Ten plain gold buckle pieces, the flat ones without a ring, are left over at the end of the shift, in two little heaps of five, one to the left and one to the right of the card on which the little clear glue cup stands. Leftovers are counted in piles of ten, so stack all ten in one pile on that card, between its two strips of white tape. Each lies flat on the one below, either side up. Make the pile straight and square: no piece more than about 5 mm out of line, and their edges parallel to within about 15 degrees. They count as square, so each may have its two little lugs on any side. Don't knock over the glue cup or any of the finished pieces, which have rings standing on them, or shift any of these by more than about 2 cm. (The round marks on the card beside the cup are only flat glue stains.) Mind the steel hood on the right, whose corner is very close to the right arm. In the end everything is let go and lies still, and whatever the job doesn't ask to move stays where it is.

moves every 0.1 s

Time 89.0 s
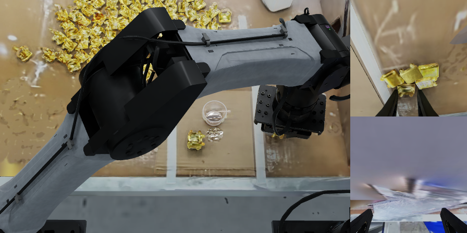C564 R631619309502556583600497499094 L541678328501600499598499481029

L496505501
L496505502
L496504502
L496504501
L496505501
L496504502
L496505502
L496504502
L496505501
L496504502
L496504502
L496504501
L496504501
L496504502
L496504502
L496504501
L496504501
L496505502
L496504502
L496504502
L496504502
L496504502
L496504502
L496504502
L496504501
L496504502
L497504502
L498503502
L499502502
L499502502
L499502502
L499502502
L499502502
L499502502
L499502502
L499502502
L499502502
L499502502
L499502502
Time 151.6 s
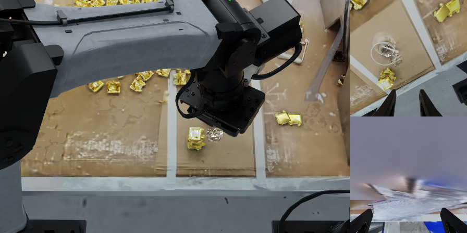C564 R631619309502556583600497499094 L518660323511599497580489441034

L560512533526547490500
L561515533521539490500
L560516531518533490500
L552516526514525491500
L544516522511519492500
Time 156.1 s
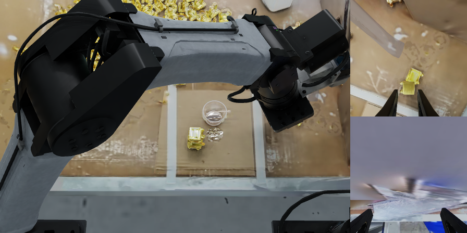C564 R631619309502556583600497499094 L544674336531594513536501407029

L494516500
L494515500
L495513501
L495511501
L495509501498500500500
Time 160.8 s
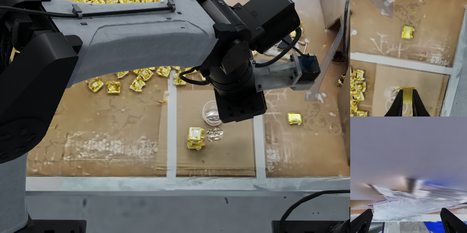C564 R631619309502556583600497499094 L525663331530595502511499401015

L455475480501517498500
L459480482501514497500
L464484483501512497500
L474487487501510497500
L481489489501509497500
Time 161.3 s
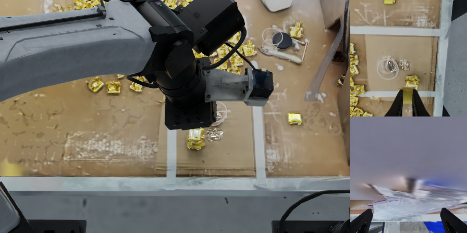C564 R631619309502556583600497499094 L508660325529596498498499400015

L489492492501507497500
L494494494500505497500
L499495496501503497500
L502495498501502496500
L504494499501502496500
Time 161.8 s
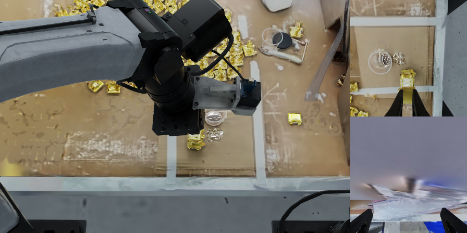C564 R631619309502556583600497499094 L505663323528596496495497400015

L505492500502502495500
L505490501502502495500
L505491500502502496500
L505489500501502496500
L505489500501501496500
L505489500501501496500
L505489500501501496500
L505489500501501496500
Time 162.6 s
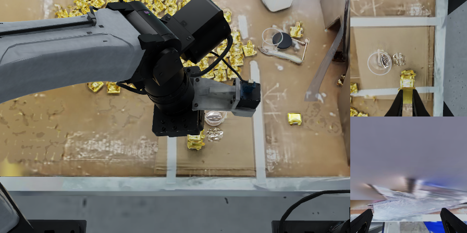C564 R631619309502556583600497499094 L505663323529596496495498400015

L505489500502501496500
L504490501502501496500
L504491501502501497500
L503493501
L502494500
L502494500
L502494500
L502494500
L503494500
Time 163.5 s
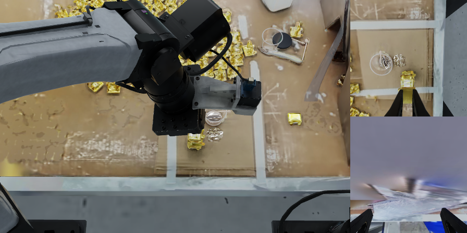C564 R631619309502556583600497499094 L505662323530595497494498400015

L502495500
L502496500
L502497500
L502497500
L502497500
L502498500
L502497500
L502497500
L502497500
L502502500500501498500
L503507500501502497500
L503510500501503497500
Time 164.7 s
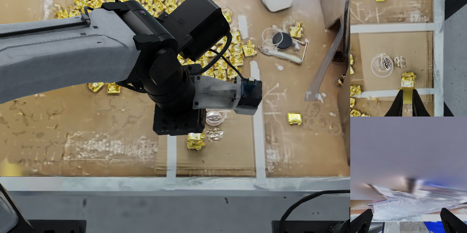C564 R631619309502556583600497499094 L506662323532595497493499400015

L502513499501503498500
L502512500501502498500
L502512500
L501512500
L501511500
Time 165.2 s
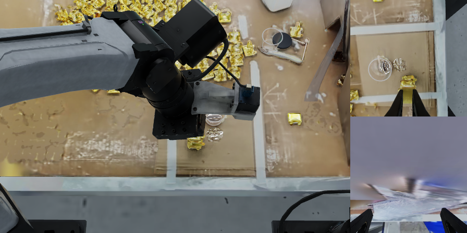C564 R631619309502556583600497499094 L507664323535594498491501400015

L500510500
L499509499
L498509498
L498509498
L498509498
L498509498
L498509498
L498509498
L498509498
L498509498
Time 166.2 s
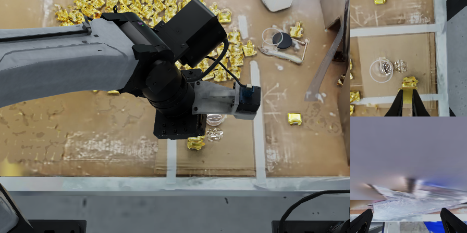C564 R631619309502556583600497499094 L507664324536593499491502400015

L498509498
L498507498
L499504499
hold
hold
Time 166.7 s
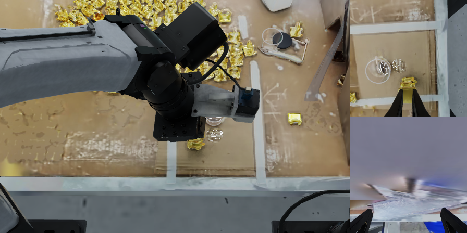C564 R631619309502556583600497499094 L507666323535594498491501400015

L500501500500500500521
L499502499499500500521
L499502499499500500512
hold
hold
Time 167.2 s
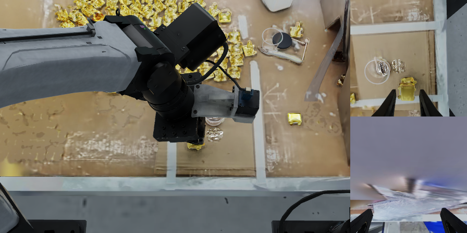C564 R631619309502556583600497499094 L507666323535594497491501400035

hold
L502490503501500499500
L505478506503500498500
L507477505502500497500
L509476505501499497500
L514481504500498496500
L519486504499497496500
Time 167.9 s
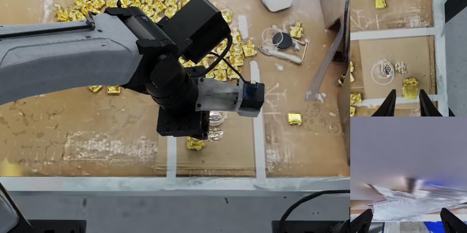C564 R631619309502556583600497499094 L509663324537593498491501400035

L533490507498496495493
L544493510498495494493
L556496512498495493500
L562495514499495492500
L564496516500495492500
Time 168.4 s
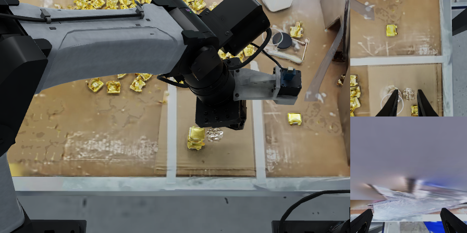C564 R631619309502556583600497499094 L525664328541591496494499400028

L564498516500495492500
L558501514500495493500
L553503512500495494500
L543504509501496495500
L536503508501497496500
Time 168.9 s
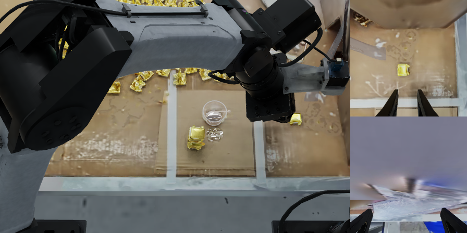C564 R631619309502556583600497499094 L543669333545589497496498400028

L525503506501497497500
L519504506501497497500
L513503504501498498500
L511502503502498498500
L510500502502498498500
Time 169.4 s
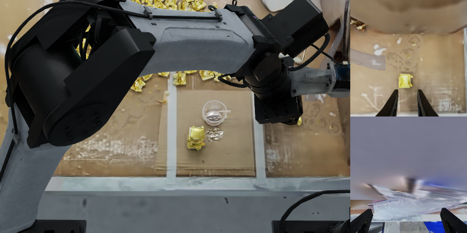C564 R631619309502556583600497499094 L547673334546589497497498400028

L510498502502498497500
L509498502502498498500
L507499501
L506500500
L505500500
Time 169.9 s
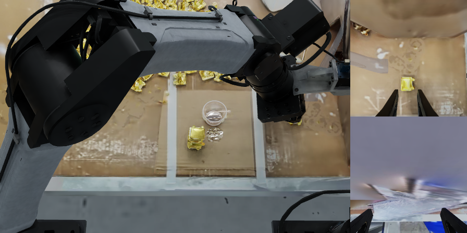C564 R631619309502556583600497499094 L548672335547588498498499400028

L505500499
L505500499
L505500499
L505500499
L505500500
L504500501
L502500502
L502499503
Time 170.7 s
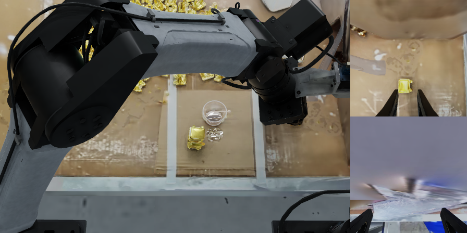C564 R631619309502556583600497499094 L549672334547588498498498400028

L502498503
L502499503
L502499503
L502499503
L502499503
L502498503
L502498502
L502498502
L502498502
L502498502
L502498501
L502498501
L502498501
L501503501
L500508500
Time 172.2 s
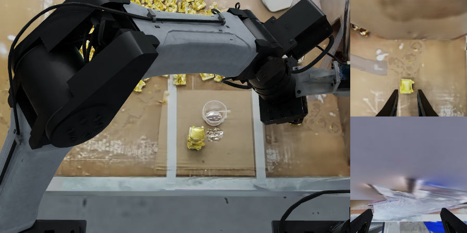C564 R631619309502556583600497499094 L549673335547588499499499400028

L500511500500500499500
L498513499500499499500
L498513499
L498512499
L499509500
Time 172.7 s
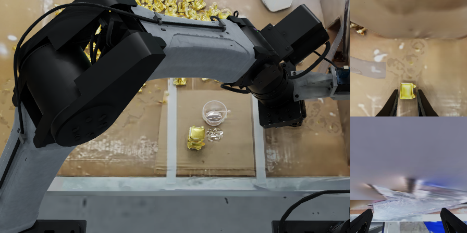C564 R631619309502556583600497499094 L549676335549587500500500400028

L499508500500500499500
L499507499
L499506500
L499505499
L498504499
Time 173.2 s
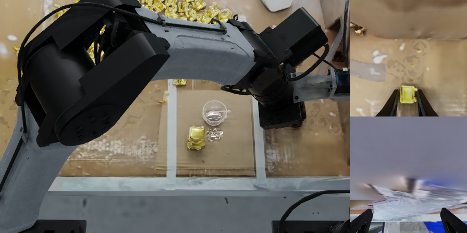C564 R631619309502556583600497499094 L550677335549587500500500400028

L498503499
L498502499
L498502499
L498502499
L498502499
L498502499
L498502499
L498502499
L498502499
L498502499
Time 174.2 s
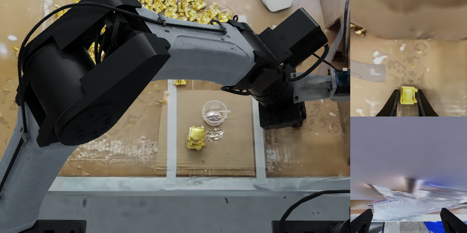C564 R631619309502556583600497499094 L550678335550587500500501400028

L498502498
L498502498
L498502498
L498502498
L497502498
L497502499
L497502499500500501482
L497502498500500501482
L497502498499500501490
L496502498
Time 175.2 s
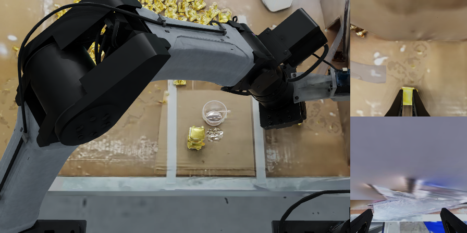C564 R631619309502556583600497499094 L550678335551586501499501400015

L496502498
L496502498
L500488500500500500506
L504474502501500498500
L500468500501501499500
L495463499500501500500
L485456496500502500500
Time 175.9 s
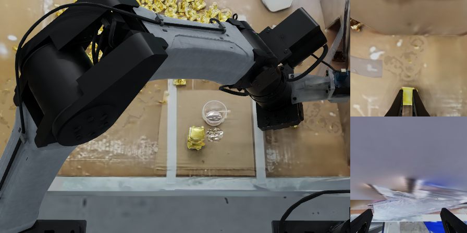C564 R631619309502556583600497499094 L548677334548588499499499400015

L479450495501503499500
L469445494502503498500
L459449492502504498500
L450456490502504499500
L446462488502505499500
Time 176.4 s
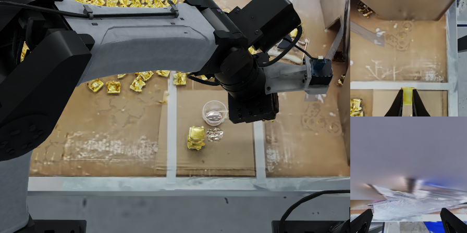C564 R631619309502556583600497499094 L533663330546589497498498400015

L445468487502505498500
L446472487502505498500
L453478488502505497500
L459482489502505497500
L468486491502505497500
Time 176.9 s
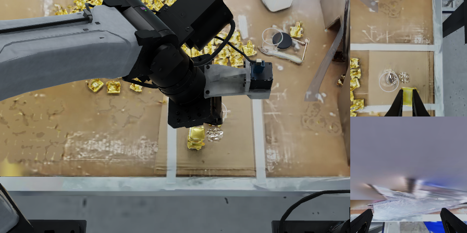C564 R631619309502556583600497499094 L512658325545589496497497400015

L476488493502504497500
L486491496503504497500
L493493497503504497500
L498494499503503497500
L501493501503503496500
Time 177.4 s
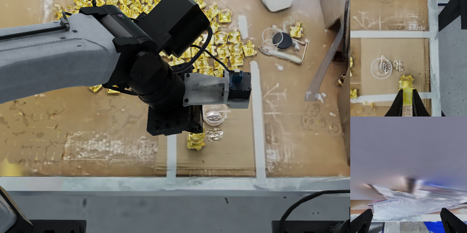C564 R631619309502556583600497499094 L506660323544590494495495400015

L503492503504502495500
L504491504504502495500
L504490504504502495500
L504488505504502495500
L504488504503502496500
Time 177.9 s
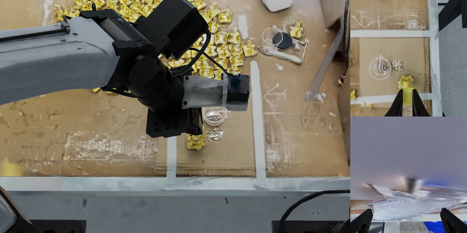C564 R631619309502556583600497499094 L506661323545589494495496400015

L503488504503502496500
L504488503503502496500
L504488504503502496500
L504488504503502496500
L503488503503502496500
L503488504503501496500
L503488504503501496500
L503488504503501496500
L503488503503501496500
L504488503503502496500
L504488503503502496500
L503489503503501497500
L503489503503501497500
L503489503503501497500
L503489504503501497500
L503489504503501497500
L503489504503501497500
L503489503503501497500
L503489503503501497500
L503489503503501497500
L503490503503501497500
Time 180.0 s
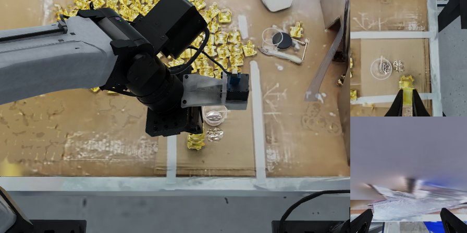C564 R631619309502556583600497499094 L506660323546589494494497400015

L503491503503501497500
L503491503503501497500
L503492503502501497500
L503492503502501498500
L503492503502501498500
L503492502502501498500
L503492502502501498500
L503497502503501497500
L503502502503501497500
L503506502503501496500
L502507502502501496500
L503506503502501496500
L504505504502501497500
